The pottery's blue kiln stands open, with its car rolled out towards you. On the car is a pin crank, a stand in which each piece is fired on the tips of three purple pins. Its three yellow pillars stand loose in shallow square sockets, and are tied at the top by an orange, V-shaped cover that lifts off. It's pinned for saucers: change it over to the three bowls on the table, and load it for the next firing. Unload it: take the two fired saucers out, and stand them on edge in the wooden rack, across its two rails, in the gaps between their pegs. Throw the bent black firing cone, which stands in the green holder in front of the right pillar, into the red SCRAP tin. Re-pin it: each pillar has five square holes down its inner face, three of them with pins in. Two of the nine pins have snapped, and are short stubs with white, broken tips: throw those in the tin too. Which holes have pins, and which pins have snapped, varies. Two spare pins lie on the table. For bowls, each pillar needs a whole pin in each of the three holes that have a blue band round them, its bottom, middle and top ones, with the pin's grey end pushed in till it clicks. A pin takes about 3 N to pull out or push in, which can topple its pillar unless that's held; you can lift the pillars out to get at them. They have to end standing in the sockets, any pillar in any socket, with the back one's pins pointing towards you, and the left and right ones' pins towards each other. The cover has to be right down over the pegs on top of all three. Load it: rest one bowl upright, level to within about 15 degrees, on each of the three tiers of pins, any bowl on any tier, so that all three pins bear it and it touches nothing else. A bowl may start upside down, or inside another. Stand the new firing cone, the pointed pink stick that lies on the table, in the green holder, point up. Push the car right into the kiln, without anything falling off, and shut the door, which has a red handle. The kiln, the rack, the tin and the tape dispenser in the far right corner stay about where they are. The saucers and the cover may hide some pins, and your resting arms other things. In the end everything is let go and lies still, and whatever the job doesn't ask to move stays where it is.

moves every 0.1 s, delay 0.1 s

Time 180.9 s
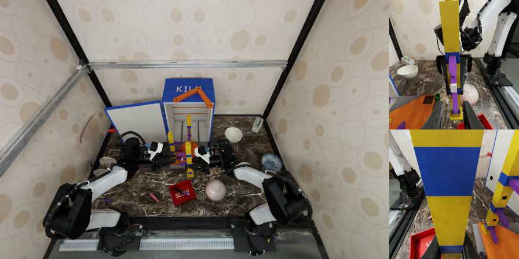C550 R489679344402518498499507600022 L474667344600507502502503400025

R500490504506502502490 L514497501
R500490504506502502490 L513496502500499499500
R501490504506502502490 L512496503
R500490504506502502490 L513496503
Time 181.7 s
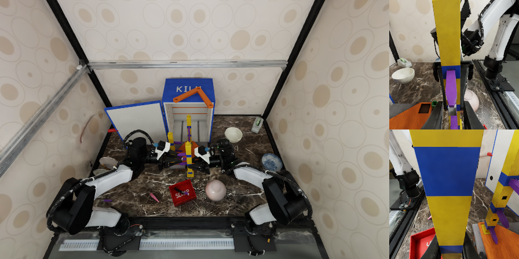C550 R489679344402517498499506600022 L482666344600506501501502400025

R500490504505502502490 L508497502
R500493503504502502490 L508496503
R500497502 L506497503
L503498502
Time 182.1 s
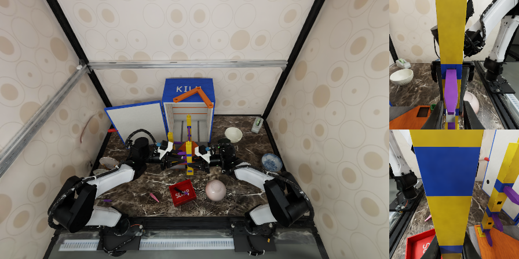C550 R489677345401516500500502600022 L485665344600506501501501400025

L501499502
hold
hold
hold
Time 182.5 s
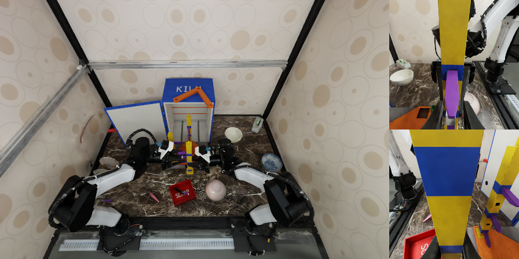C550 R489676345401515501501500600022 L485665344600506501501501400025

hold
hold
L500500500500500499474
L500500500500500499474
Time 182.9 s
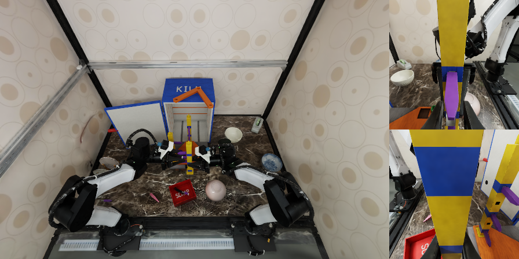C550 R489677345401515501501501600022 L485665344600506502502502400017

L500500499500500499490
L499501499500500500492
L499501498500500500492
L499501498500500500491
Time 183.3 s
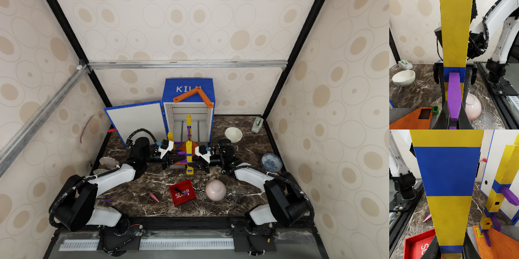C550 R489677346401515502502501600022 L485665345600505503502502400009

L499501498
L499501498
L499501498
L499501498
L499501498
L499501498
L499501498
L500501499
L500501499
hold
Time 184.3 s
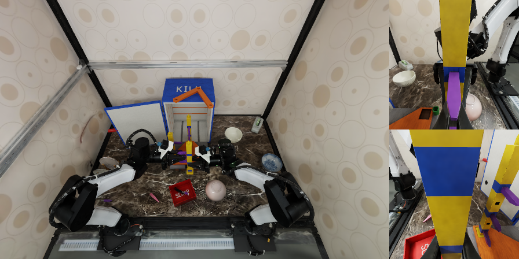C550 R489677345401515501501501600022 L485665344600505503503502400009

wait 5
L494501499
L488502499
L483502500
R501500502 L480502500
R502500503 L478502503
R503500505 L478502504
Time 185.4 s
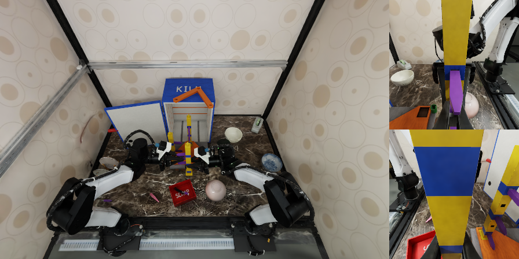C550 R488677344401515499499501600022 L482665343600505502502501400009

R502500503 L484501502
R502500503 L490502498
R502500503 L491502498
R502500503 L490501499
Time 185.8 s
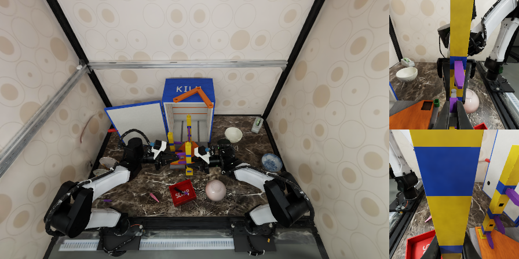C550 R489677344401515500500501600022 L478665344600505503503501400009

R502500503 L488501499
R502500503 L488501499
R501500502 L491501499
L494501499
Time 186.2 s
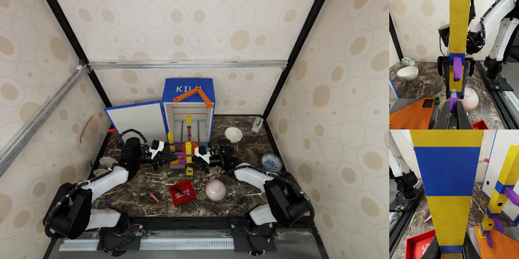C550 R489677345401515500500501600022 L476665344600505504504501400009

L496501499
L497501499
L497500500
L496500500
L497500500
L497500500
L497500500
L497500500
L497500500
L497500500
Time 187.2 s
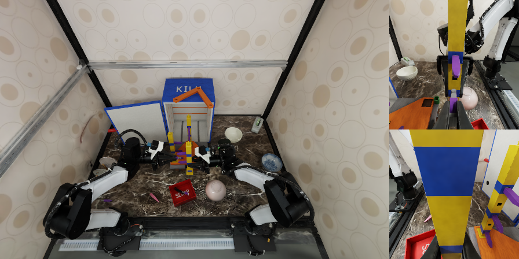C550 R489677345401515500500501600022 L475665344600505503503501400009

L498500500
hold
hold
hold
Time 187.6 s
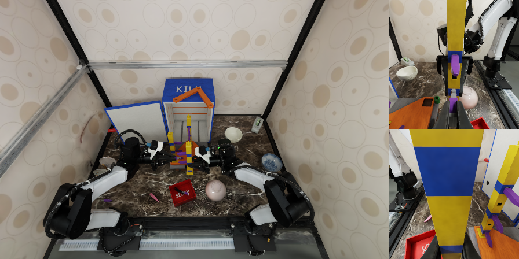C550 R489677345401515500500501600022 L474665344600505502502502400009

hold
L499513494499498504491
L498527488499496508491
L498540483499493511491
L499534489499493509491
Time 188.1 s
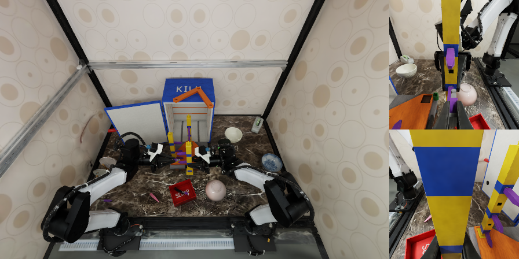C550 R489677345401515500500501600022 L473668342600508504504502400009

L501536489498493510491
L501538490499492511491
L501542486500492512491
L503544485500492512491
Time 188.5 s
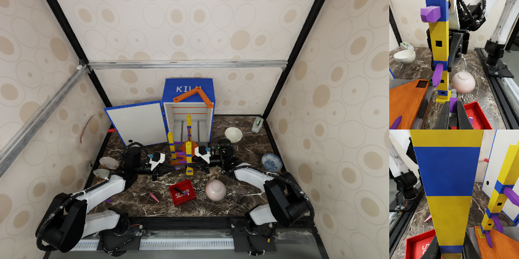C550 R489677345401515500500501600022 L473679336598518509509500400009

L506544487500491512491
L506535492501492510491
L509532494503491508491
L513530495504491507491
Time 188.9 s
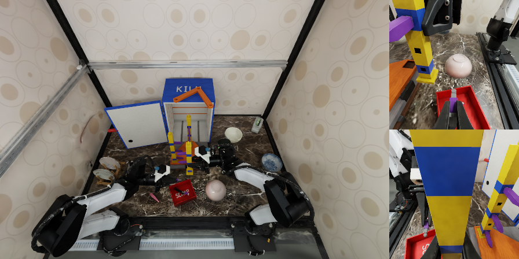C550 R489677345401515500501501600022 L474693329595530511513498401009

L511522498503492504491
L511520501502492504491
L512515504503491502491
L513517499503492502491
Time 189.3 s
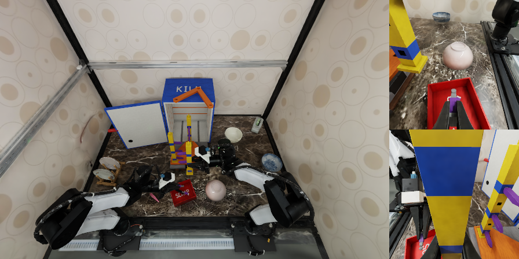C550 R489677345401515500501501600022 L478701325592537515516500401009

L509512501502493501491
L507506505503493500491
L508502506503493499491
L508505502502494500491
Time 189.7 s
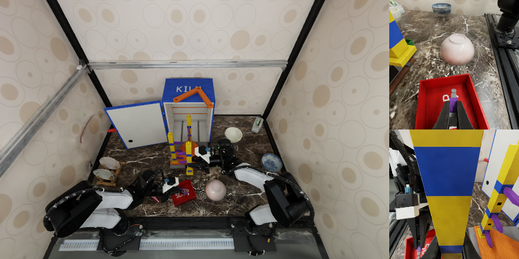C550 R489677345401515500501501600022 L480707323590540518519502402009

L507507500501495500491
L506505502501495500491
L506504502501495499491
L506503501501495499491
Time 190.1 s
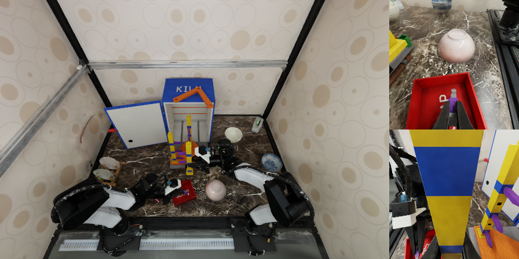C550 R489677345401515500501501600022 L482710321589542519520502402009

L505504501501496499491
L504502502501496499491
L503500503501496499491
L503498503501497498491
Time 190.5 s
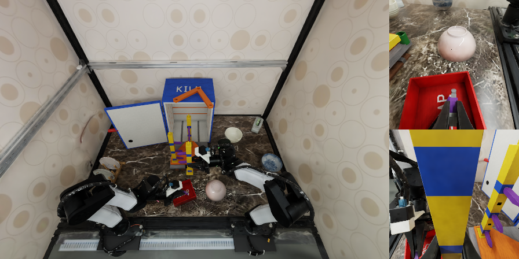C550 R489677345401515500501501600022 L483712321588543521521503402009

L502498502501497498491
L502499502
L501499501
L502499501
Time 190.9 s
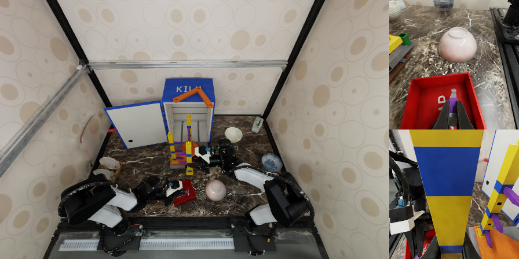C550 R489677345401515500501501600022 L483712321588542522522504403009

L502499501
L502499501
L502499501
L502499501
L502499501
hold
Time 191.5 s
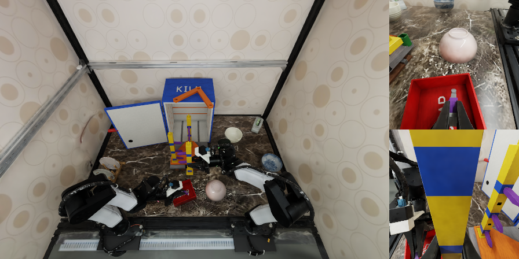C550 R489677345401515500501501600022 L483711321588542522523504403009

hold
hold
L500500500500500500517
L499501500500500500517
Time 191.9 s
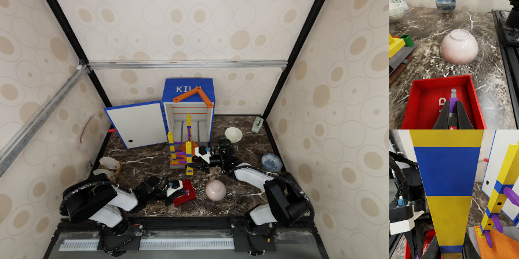C550 R489677345401515500501501600022 L484711321588541524524504403009

L499501499500501501514
hold
hold
hold
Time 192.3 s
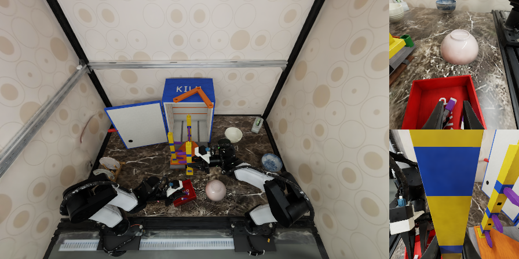C550 R489677345401515500501501600022 L484711321588541524525504403024

hold
hold
hold
hold
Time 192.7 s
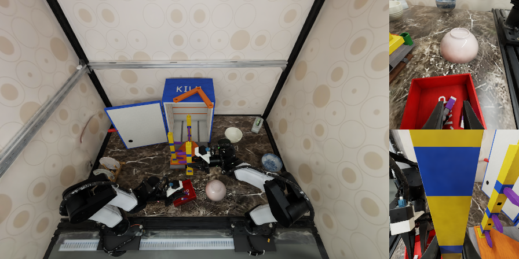C550 R489677345401515500501501600022 L483712321588542524525503403024

hold
L501498500
L502498500
L502498500
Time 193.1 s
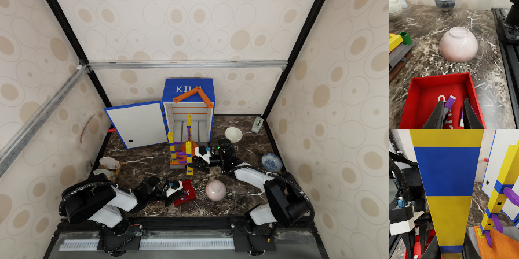C550 R489677345401515500501501600022 L483712321587543523524504403024

L502498501
L502498501
L502498501
L502498501
L502498501
L502498501
L502498501
L501498502
L502498501
L502498501
L502498501
L501498502
L502498501
L502498501
L502498501
L502498501
L502498501
L495485500499498499500
L487472499498497500500
L485468498498497500500
R500499500 L479479497493492504500
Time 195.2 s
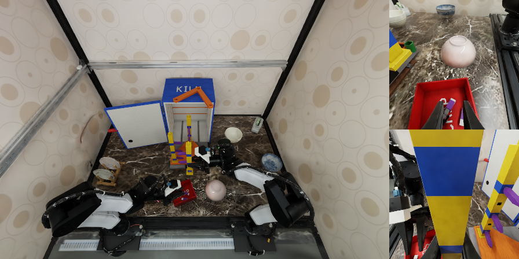C550 R489677345401515500501501600022 L482703321589537525525506403025

L474496495486489509500
R500493500500503500490 L468504496482483511500
R500487500500506500490 L467505499480478510500
R501473501500512500490 L466509501479475511500
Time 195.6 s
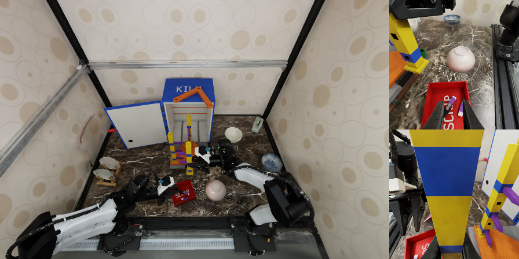C550 R489677345401516501501502600022 L477695319588537530531503405025

R501463501500516501490 L465510502478473511500
R500455501499520501490 L464507502479473510500
R501453504498524500490 L463505503481472509500
R502468507497520500490 L472506503485478507500
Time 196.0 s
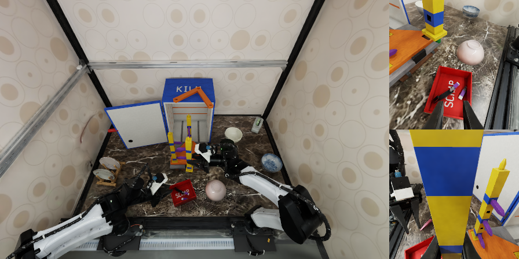C550 R489665344402514515515499599022 L468692318577548542552490415025

R504471509497522499490 L472504503486478507500
R504472511495524499490 L470501503486477506500
R503476508496519499490 L476496503490481504500
R505465508499521501490 L475494504491479503500
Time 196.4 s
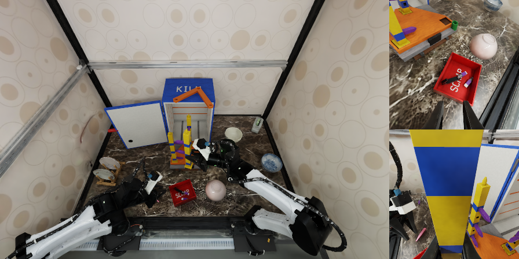C550 R488655345407516532533501595022 L461692318566558548567483428025

R507461509499524501490 L472496503490477504500
R506469507499520500490 L476495503492481503500
R507478507500515501490 L473492504492478502500
R509491509500510501490 L470493504491476503500
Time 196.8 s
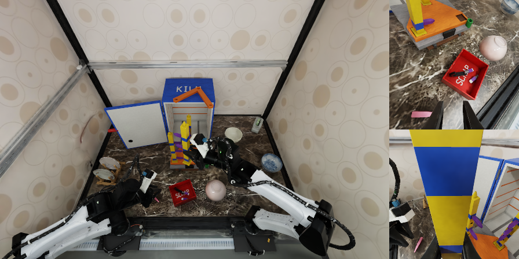C550 R487645345412516545546501589022 L455690317556564552578479441025

R507498507500507500490 L466491503490473503500
R505496505501505501490 L464490503490471503500
R503493503501503502490 L462492502489470503500
R503492503502503503490 L461494502488470504500
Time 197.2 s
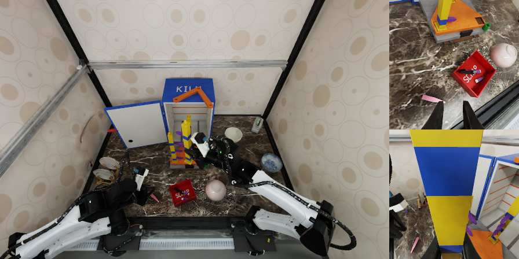C550 R489646347416519550551501586022 L448686317545570556588475461025

R503491502502502503490 L460496502489470505500
R502491502502502503490 L460497501489470505500
R502491502502502503490 L459502501490469505500
R502491501502502503490 L458506501490469505500
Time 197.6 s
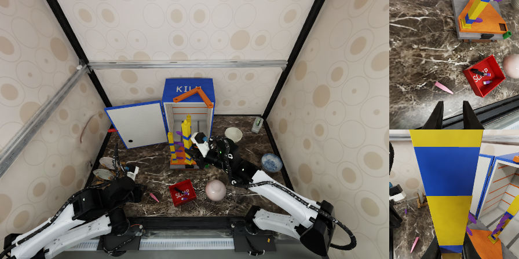C550 R489646347416519550552501586022 L441683317532576556595473483025

R502491502502502503490 L459511500491469505500
R502491502502502503490 L459514500491470505500
R502491502502502503490 L461516499491471504500
R502491502502502503490 L461518499491472504500
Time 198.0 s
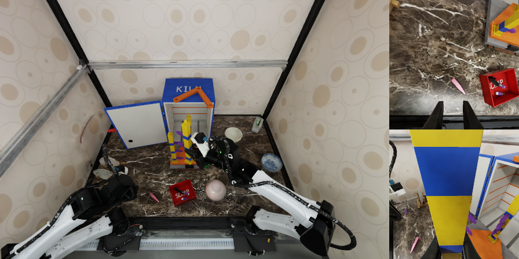C550 R489646347416519551552501586022 L430686318512583554595475517025

R502491502502502503490 L465521496490474504500
R502491501502501503490 L467523494489476504500
R502491501502501503490 L468523493489477503500
R501491500502501503490 L468523493489477503500
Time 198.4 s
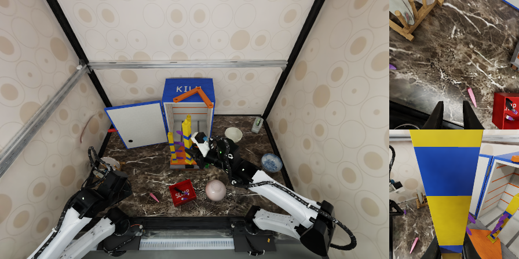C550 R489646347416519551553502585022 L420690319495587549586478547025

R500492500502500502490 L470523493489479503500
R500493500502500502490 L471522495489480503500
R500493500502500502490 L471521496490480503500
R500493500502500502490 L471520497491479503500
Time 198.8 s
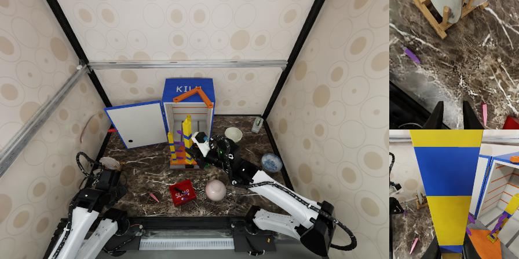C550 R489646347417519552553502585022 L410697318482591537569485571025

R500493500502500502490 L471520497492480502500
R500493500502500502490 L470520498492479502500
R500493500502500502490 L479514498494486502500
R500493500502500502490 L482513499495488503505
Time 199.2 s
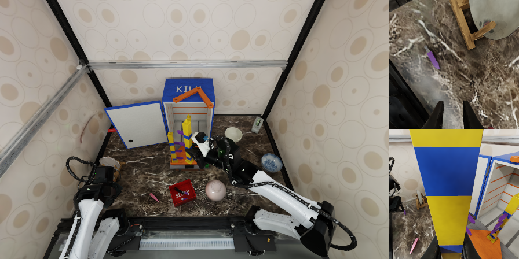C550 R489646347417519552553502585022 L402702317474593525552491585025

R500494500 L482512499495488503505
R500495501 L479513496494486503500
R500497501 L483510495495489503500
L485508496496490504500
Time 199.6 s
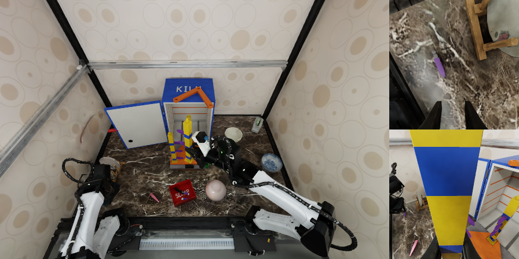C550 R489644347416517552553502585022 L397705318472595517541495591029

L486507495496491504500
L484508494495490504500
L485509492494489504500
L485508492495490504500
